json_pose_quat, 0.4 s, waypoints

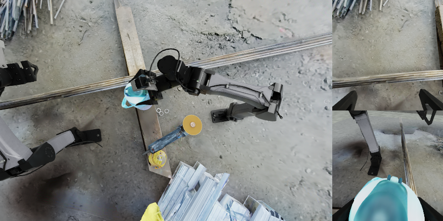R 137 59 320, -12 92 -36, 99 13 1, 84. L 273 442 340, 49 -1 -87, 2 -100 2, 92. Camera 8 -6 972, 7 -6 -100, -16 -99 5
{"right": {"position": [0.137, 0.059, 0.320], "rotation": [0.422, -0.543, -0.622, -0.374], "gripper": 0.084}, "left": {"position": [0.273, 0.442, 0.340], "rotation": [0.007, 0.968, 0.010, 0.252], "gripper": 0.092}}

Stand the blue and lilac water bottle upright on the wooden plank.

{"right": {"position": [0.140, 0.052, 0.309], "rotation": [0.408, -0.564, -0.623, -0.356], "gripper": 0.044}}
